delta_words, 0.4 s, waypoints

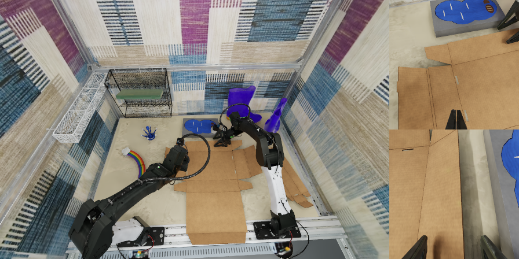R 123 844 591, -76 65 -6, -1 9 100, 57. L -73 727 415, 15 67 73, 98 1 -22, 0. Camera 878, -1 77 63, 100 1 0

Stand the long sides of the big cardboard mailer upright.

R left 1 down 6 near 11 tipnear 4 tipleft 2 close 1 L right 0 tipnear 1 cw 1
